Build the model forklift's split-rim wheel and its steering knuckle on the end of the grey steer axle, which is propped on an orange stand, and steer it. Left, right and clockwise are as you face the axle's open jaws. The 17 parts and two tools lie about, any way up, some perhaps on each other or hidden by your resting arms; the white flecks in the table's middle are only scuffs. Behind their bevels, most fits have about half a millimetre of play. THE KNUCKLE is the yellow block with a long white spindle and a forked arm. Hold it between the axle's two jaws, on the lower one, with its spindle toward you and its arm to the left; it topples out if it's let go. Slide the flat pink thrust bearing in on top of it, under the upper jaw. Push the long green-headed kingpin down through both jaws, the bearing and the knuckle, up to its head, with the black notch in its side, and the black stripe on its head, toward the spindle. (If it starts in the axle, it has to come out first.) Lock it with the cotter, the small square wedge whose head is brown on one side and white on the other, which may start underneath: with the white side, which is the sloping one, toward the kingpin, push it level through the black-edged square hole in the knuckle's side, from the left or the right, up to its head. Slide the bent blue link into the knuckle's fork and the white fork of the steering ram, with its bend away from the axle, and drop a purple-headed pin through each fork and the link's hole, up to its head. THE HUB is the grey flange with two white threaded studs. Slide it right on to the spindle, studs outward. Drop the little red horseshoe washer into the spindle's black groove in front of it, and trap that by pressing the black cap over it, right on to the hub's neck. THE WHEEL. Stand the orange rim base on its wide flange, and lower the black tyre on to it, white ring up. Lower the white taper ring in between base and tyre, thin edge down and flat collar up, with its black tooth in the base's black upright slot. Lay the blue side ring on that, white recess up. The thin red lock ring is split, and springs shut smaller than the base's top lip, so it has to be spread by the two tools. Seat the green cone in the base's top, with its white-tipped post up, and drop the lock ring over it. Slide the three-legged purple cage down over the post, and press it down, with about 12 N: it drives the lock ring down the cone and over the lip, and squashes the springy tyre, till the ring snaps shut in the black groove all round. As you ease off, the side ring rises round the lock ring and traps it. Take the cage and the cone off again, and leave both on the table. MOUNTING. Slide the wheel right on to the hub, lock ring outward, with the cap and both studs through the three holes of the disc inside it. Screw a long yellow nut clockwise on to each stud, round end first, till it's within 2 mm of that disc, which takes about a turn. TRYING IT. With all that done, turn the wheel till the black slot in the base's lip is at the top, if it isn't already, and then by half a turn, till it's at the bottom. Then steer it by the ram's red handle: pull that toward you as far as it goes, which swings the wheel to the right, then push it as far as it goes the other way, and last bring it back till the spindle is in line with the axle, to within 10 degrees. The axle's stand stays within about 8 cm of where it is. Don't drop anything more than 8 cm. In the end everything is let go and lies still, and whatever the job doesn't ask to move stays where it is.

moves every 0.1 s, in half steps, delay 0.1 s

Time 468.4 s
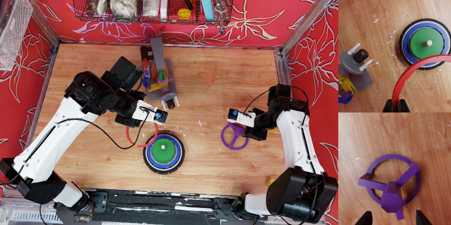C568 R573701311476597508529499596049 L485662308541591507468522408006

L562552506493492500494
L556564505491492504494
L551568504491492504494
L544570502492494506494
L537566499494494505494
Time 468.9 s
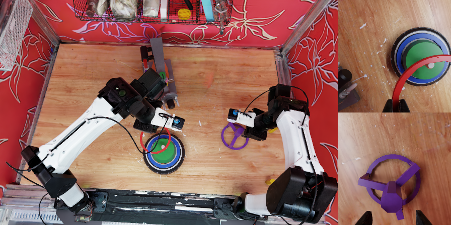C568 R573701311476597508529499596049 L494675305535594498467510406006

L531558501496494505494
L526542505498494501494
L520532507500494500494
L516526508500494500494
L515524506501494502494
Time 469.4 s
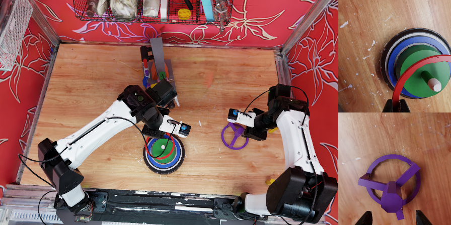C568 R573701311476597508529499596049 L497687302529595492466502406006

L516522505
L514520505501496502494
L512516506
L513514508502496499494
L512516506500494500494
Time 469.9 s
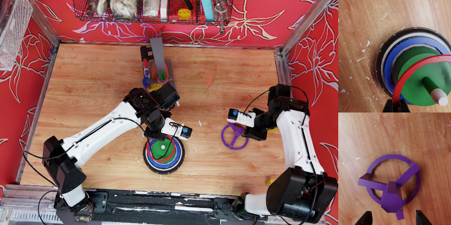C568 R573701311476597508529499596049 L498692301527596490466499406006

L512514506
L510508507
L510502507
L510498507
L510498507
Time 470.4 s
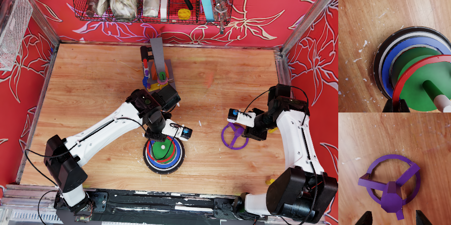C568 R573701311476597508529499596049 L498694301526596489467498406006

L510498507
L509498506
L506498505
L504498505
L501498504
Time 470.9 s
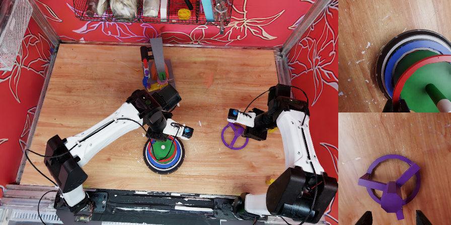C568 R573701311476597508529499596049 L499694301527596490468499405006

hold
hold
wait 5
L503500500
hold
L503506498501500502494
